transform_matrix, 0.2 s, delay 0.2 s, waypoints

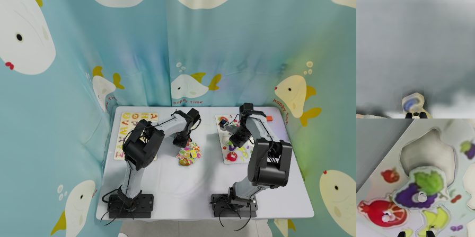R 264 -271 69, -1 0 -100, 70 -71 -1, 19. L 286 -1 19, -1 1 -100, 93 -36 -1, 8. Camera -115 18 930, 52 0 -85, -1 -100 0
right matrix: 0.713 0.701 -0.011 0.264 0.701 -0.713 0.000 -0.271 -0.008 -0.008 -1.000 0.069; gripper: 0.019
left matrix: 0.363 0.932 -0.006 0.286 0.932 -0.363 0.009 -0.001 0.006 -0.009 -1.000 0.019; gripper: 0.008

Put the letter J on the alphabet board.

right matrix: 0.716 0.698 -0.014 0.264 0.698 -0.717 -0.002 -0.272 -0.011 -0.008 -1.000 0.070
left matrix: 0.366 0.931 0.003 0.291 0.931 -0.366 0.000 0.021 0.001 0.003 -1.000 0.066; gripper: 0.001
